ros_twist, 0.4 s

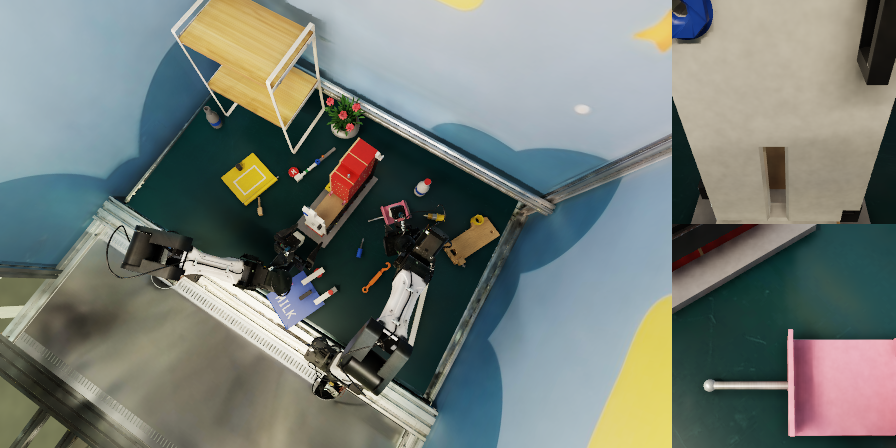R 437 -228 81, 45 54 -71, 76 -65 -1, 26. L 273 -24 84, 97 -8 -24, -8 -100 -1, 91. Camera 183 -180 1007, 18 11 -98, 53 -84 1

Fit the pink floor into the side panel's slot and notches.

right_twist: {linear: {x: 0.057, y: 0.039, z: -0.062}, angular: {x: 0.00, y: -0.05, z: -0.04}}
right_gripper: {position: 0.025}
left_twist: {linear: {x: 0.000, y: 0.000, z: 0.000}, angular: {x: 0.00, y: 0.00, z: 0.00}}
left_gripper: {position: 0.092}
